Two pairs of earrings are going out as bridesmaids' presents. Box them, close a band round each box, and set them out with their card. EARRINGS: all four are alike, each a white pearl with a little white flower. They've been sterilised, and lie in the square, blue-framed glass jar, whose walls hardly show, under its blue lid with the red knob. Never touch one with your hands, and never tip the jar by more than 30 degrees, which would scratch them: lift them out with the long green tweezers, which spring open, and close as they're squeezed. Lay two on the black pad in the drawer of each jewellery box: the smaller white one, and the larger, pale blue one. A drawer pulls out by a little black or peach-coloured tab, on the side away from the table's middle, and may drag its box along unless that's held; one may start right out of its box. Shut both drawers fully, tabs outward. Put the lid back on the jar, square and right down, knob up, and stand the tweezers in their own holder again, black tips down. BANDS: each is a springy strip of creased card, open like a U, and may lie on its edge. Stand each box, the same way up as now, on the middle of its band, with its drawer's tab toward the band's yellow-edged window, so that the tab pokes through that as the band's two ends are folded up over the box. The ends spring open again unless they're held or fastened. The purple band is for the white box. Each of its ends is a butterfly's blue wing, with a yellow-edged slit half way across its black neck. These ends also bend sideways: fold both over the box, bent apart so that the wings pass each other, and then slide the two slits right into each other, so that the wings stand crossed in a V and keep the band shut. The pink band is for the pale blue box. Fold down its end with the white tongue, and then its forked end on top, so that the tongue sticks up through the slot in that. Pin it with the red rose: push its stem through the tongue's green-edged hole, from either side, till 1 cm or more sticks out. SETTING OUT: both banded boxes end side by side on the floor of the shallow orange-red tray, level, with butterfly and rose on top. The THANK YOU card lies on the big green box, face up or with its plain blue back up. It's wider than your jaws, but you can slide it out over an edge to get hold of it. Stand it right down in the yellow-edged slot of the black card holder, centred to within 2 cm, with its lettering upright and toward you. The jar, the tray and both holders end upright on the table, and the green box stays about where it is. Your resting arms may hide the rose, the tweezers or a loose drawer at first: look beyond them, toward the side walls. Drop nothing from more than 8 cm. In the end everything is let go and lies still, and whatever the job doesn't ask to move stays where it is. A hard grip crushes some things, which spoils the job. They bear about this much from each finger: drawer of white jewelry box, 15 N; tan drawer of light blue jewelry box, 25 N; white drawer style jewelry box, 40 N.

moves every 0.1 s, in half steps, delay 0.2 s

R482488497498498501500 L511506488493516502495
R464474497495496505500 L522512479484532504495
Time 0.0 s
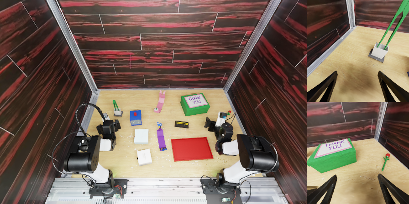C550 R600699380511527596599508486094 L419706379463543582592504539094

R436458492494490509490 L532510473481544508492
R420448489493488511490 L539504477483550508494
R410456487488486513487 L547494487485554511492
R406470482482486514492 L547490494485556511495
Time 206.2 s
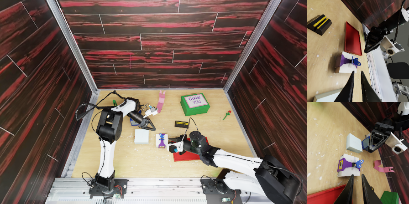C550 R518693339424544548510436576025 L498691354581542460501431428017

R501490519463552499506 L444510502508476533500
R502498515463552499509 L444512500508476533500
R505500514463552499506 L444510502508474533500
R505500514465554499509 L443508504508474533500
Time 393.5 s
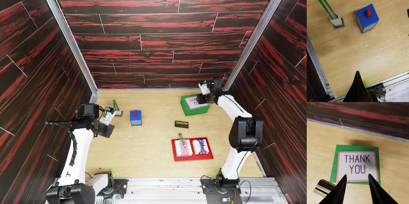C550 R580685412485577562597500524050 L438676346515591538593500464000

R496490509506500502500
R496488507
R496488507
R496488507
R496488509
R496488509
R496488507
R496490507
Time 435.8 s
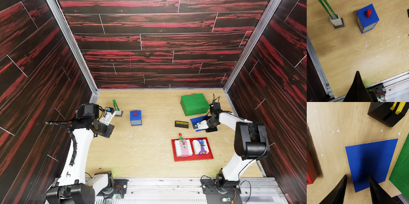C550 R588718374495596526485474595049 L438676346515591538593500464000

R500502492
R500502492
R500504494
R499504496
R501506496497500497500
R501508498
R501508502
R500508506
R501510511
R500510515
R499510518
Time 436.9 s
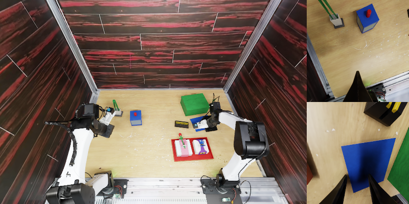C550 R588718374495596526485473595049 L438676346515591538593500464000

R497510520
R496510524
R496510524
R496510524
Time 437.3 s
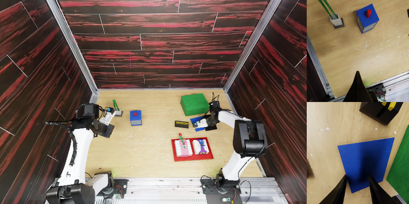C550 R588718377495597526484474595049 L438676346515591538593500464000

R496510524
R496510524
R495510526
R495510526
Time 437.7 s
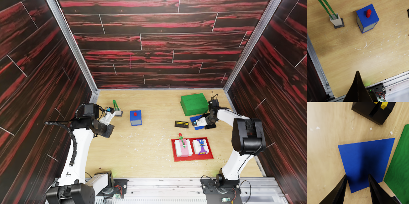C550 R588718380495597525484474595049 L438676346515591538593500464000

R495510526
R495510519
R496510514
R497510512
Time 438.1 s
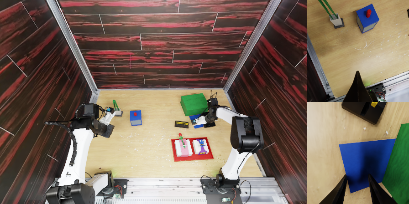C550 R588718382495597525484475595049 L438676346515591538593500464000

R497510512
R497510512
R497510512
R497510512
R497510510
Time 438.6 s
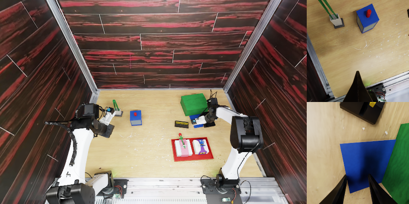C550 R587718382495597525484475595049 L438676346515591538593500464000

R498508508
R498508508
R498508508
R498508508
R498508508
R498508508
R498508508
R498508508
R498508508
R498508508
R497508510
R496506514
R498502514
R498498514
